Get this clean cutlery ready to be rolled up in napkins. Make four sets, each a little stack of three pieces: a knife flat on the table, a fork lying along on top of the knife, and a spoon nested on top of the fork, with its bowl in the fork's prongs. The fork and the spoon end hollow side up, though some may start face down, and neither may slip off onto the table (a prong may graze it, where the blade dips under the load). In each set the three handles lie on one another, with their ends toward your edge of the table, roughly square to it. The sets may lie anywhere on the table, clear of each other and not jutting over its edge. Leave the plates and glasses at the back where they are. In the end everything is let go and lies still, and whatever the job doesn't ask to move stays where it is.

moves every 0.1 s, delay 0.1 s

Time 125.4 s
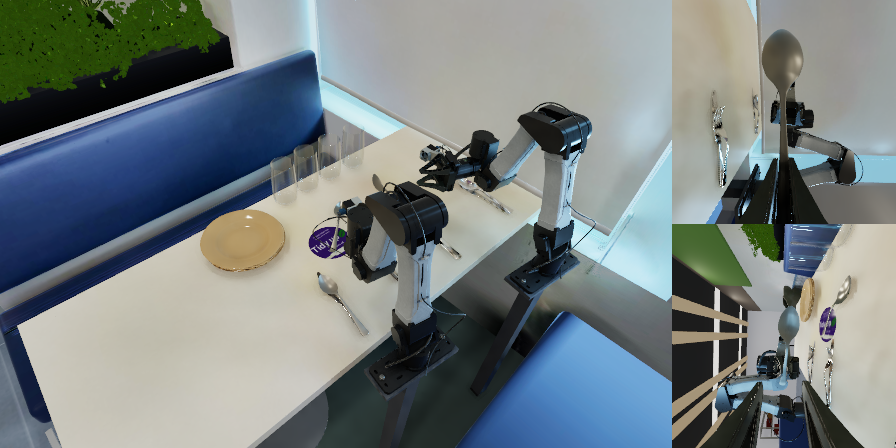C545 R557689480405500470499600504042 L542691456562502578499400503012

R494503487495496499500 L507495511
R494503488496496499500 L506495512
R493504488495497499500 L505494513
R494504489496497499500 L504494512503499501490
R495504491496498498500 L502493511503499501490
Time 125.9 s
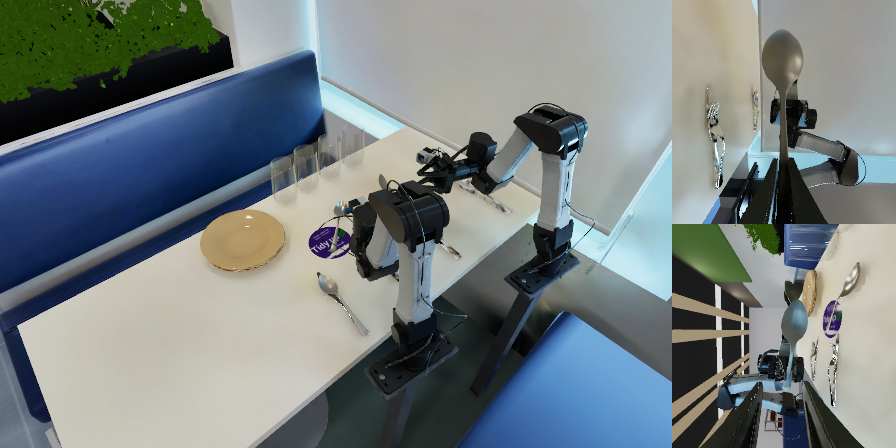C545 R555689477406499467498600502042 L545691457563502578498400504012

R497504494497499498500 L500493509503499501490
R497503494 L500491509503499501490
R498502494 L500491508503499502490
R498502494 L500492508504499502490
R498501496 L500493506503499502490
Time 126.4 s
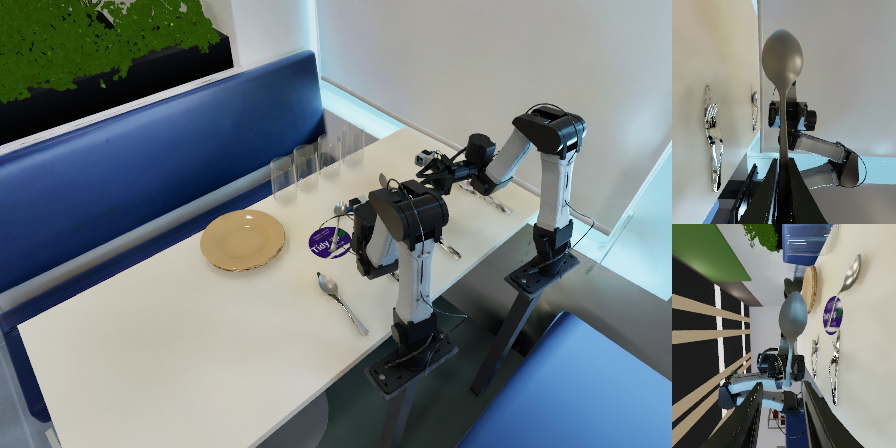C545 R555690476406500466500600500042 L545691459562502578498400504012

L500495504
L500497502
hold
hold
hold
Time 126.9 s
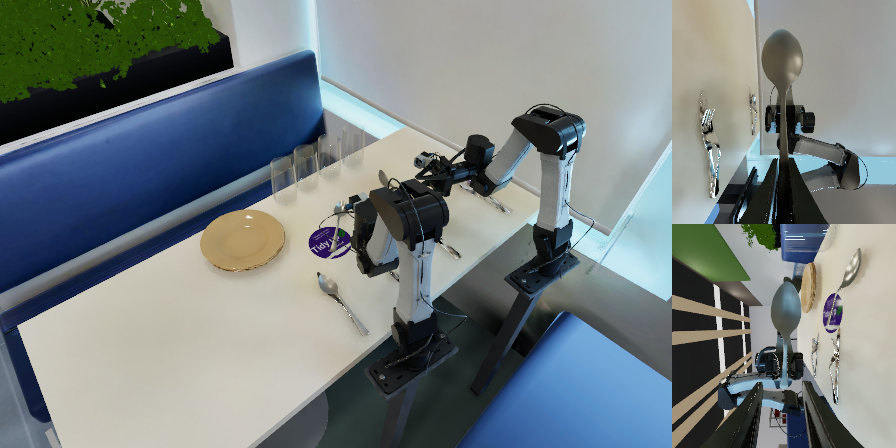C545 R554690476406500466500600499042 L545690460562501579499400503012

L500498499
L500498499
L500498499
L500498500
hold
hold
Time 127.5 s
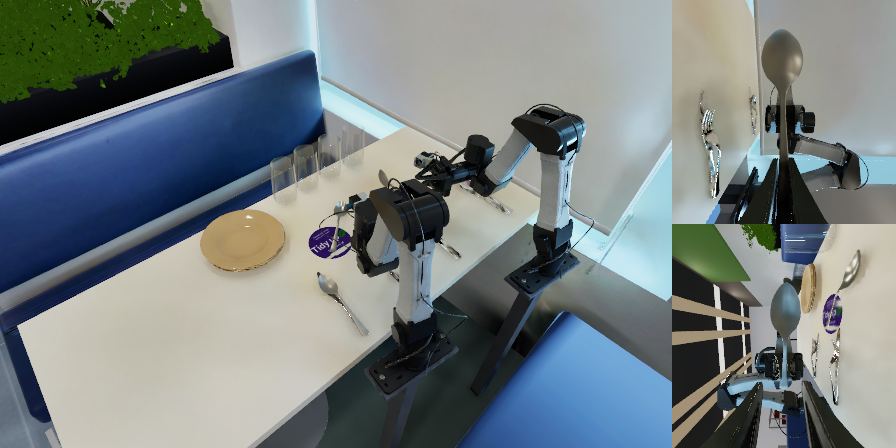C545 R554690476406500466500600499042 L545690460562501579499400502012

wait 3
R490499496500499501500
R480499492
R481500494
R481501499498501500500
R480502503
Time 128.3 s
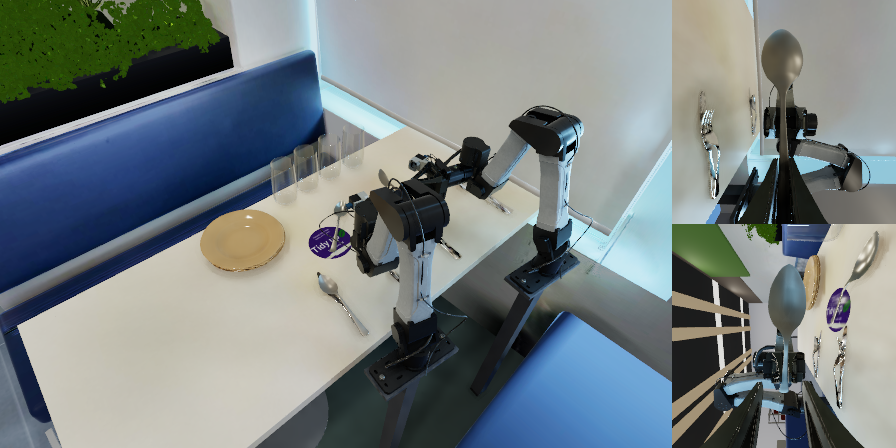C545 R550690471407500463500600500042 L545690460562501579499400502012

R479502503
R480502504498501500500
R484502506
R485502506
R486503505
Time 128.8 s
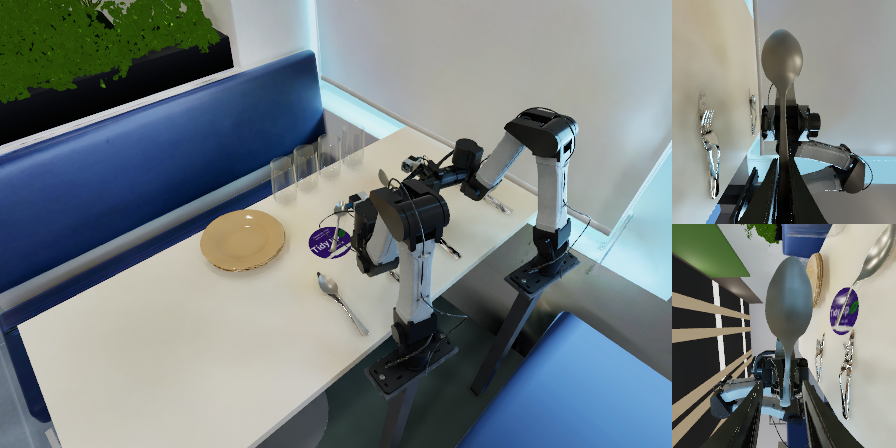C545 R544689469407499463499600499042 L545690460562501579499400502012

R486503505
R486504505
R487504505
R490504506
R492504507
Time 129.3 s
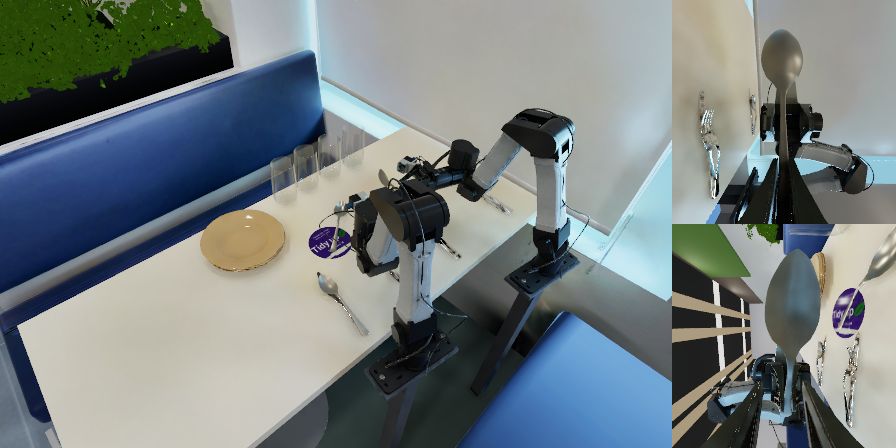C545 R541689468407499463499600500042 L545690460562501579499400502012

R494504507498501499460
R494504507498501499460
R494504507498500500486
R494502506499500501495 L501503499
R495502505499500500495 L501503499
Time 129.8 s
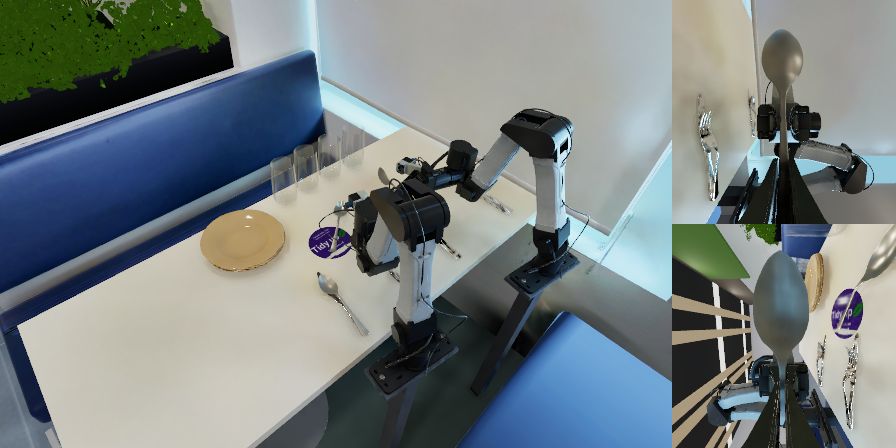C545 R540690469407499463499600498007 L544689461561501580500400501012

R497501505499501500495 L502502498
R498501504 L502502497
R498501504 L503502497
R499501503 L503502497
R499501503 L503502497
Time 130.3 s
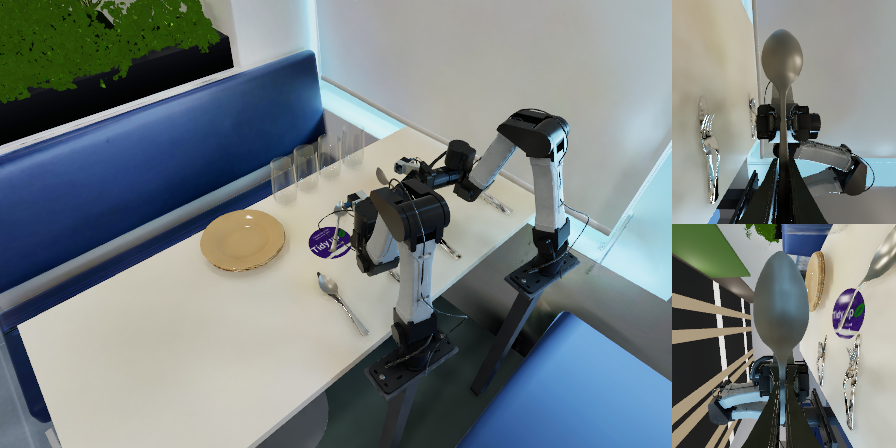C545 R540690469407498462499600498007 L544689461560501580500400501012

R499501503 L503502497
R499501503 L503502497
R499501503 L503502497
R499501503 L503502497
R499500503 L503502497
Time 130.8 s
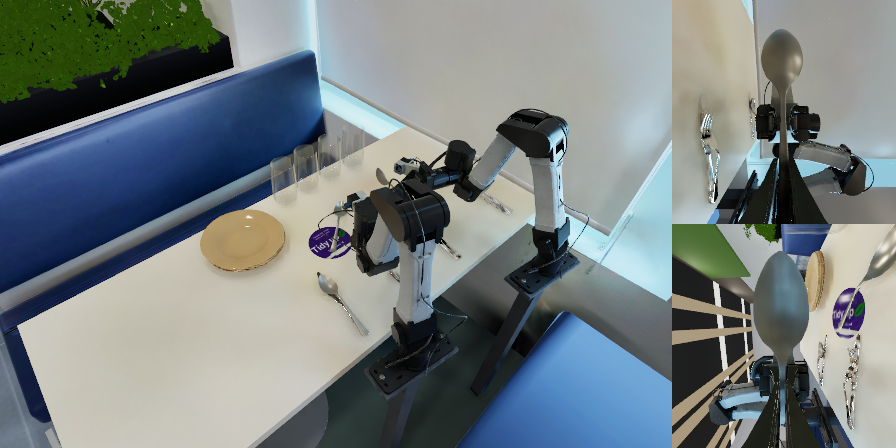C545 R540690469407498462500600497007 L544689461560501580499400502012

R500500503 L503502497
R500500503 L504502498
R500500502 L504502498
L504501498
L504501498
L503501498
L503501498
L503501498
L503501498
L503501498
L503501498
L503501499
R500499502 L503501499
R500500502 L503501499
R500500502 L503501499500502500539
R500500502 L503501499500501500539
L499501501500499500524
R504500491500494499495 L486499509500492500500
R505500489500492499495 L484498511500490500500
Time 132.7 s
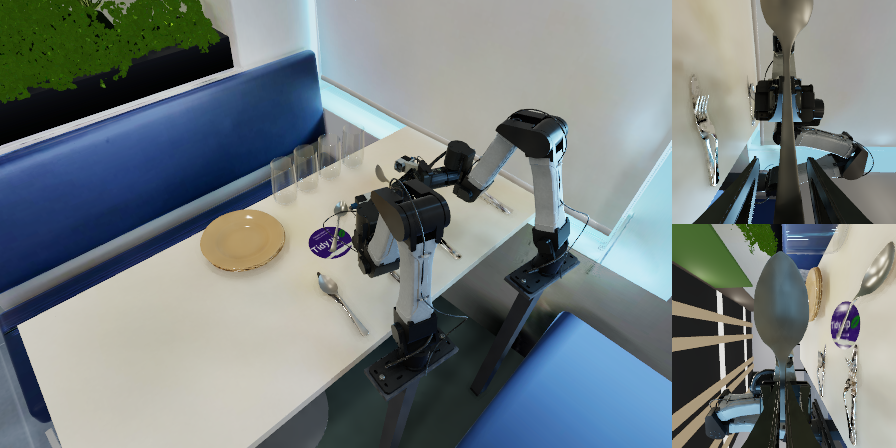C545 R538690472405498470499600498007 L549690457568501573499400502049

R505499489500492500495 L484498511501490500500
R504498489500493500495 L486498511501490500500
R503498491500494500495 L487498510500491500500
R503498493500495500495 L489497508501493500500
R502498495500497500495 L492497506501496500500
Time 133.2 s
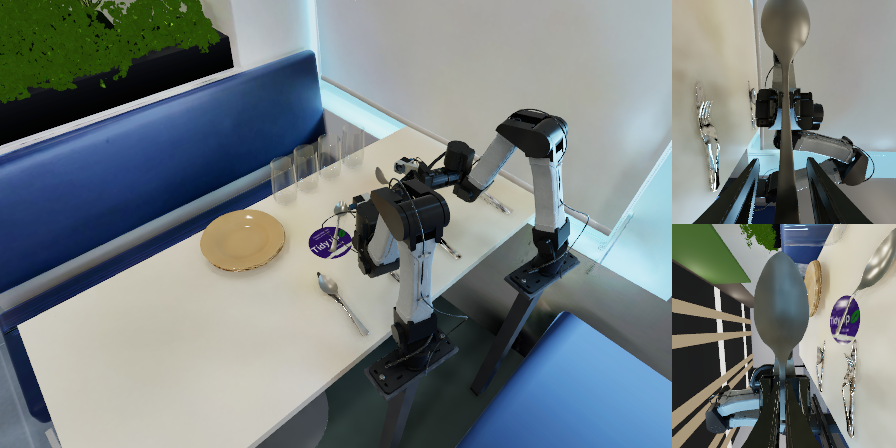C545 R539691470406499465500600498007 L547691459564502577499400503049

R501498498 L488497494
R500498500 L483498482
R511498505 L478500474500500501500
R522499511 L480502468499502501500
R518503520500506496495 L482503484499502505500
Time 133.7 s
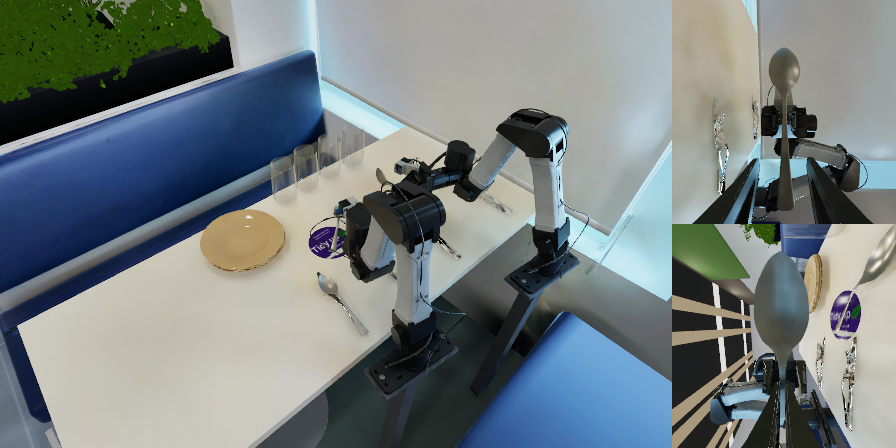C545 R542691472406499465500600497007 L535690456556501583499400503049

R510508522500510492495 L483506500499502507500
R496510523503513490495 L484502516502501512500
R487509529508516490495 L481499525504499514500
R484508534512518489495 L481502529503497515500
R484507533515517487495 L479506532502495514500
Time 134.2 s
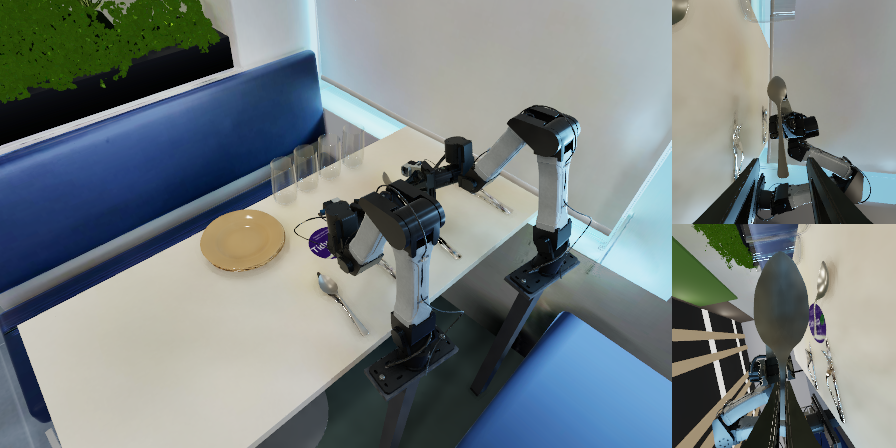C545 R543699481404517478520597487007 L526693462552510585505401509049

R489508528517515485495 L479510533501495515500
R491509524518513483495 L480512533499496515500
R495509520518510482495 L482512533498497517500
R499508518518508481495 L482512534497497519500
R503506515518505481495 L482513534496498521495
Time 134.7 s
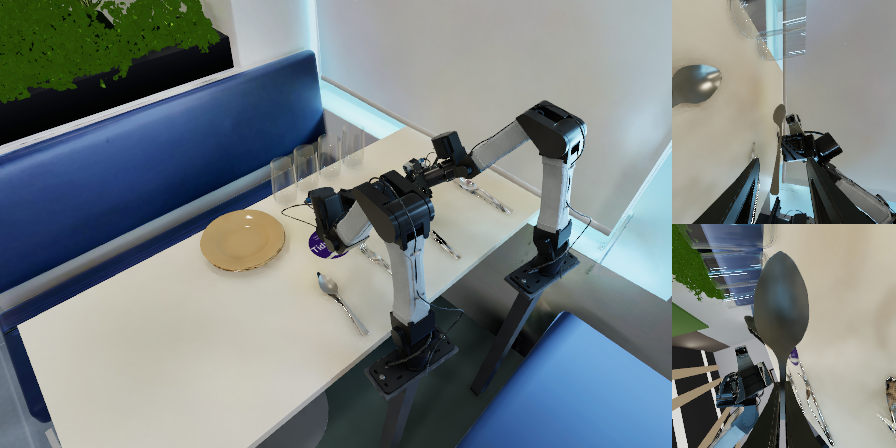C545 R543709488412546493547588489007 L515699475542524587519403517049

R506505512518503480495 L482514534495499522495
R509503510518500480495 L482515533495500524495
R511502508518499479495 L483515532494501525500
R515500506518497479495 L486516527492504526500
R518498504517495479495 L488515522490506526500
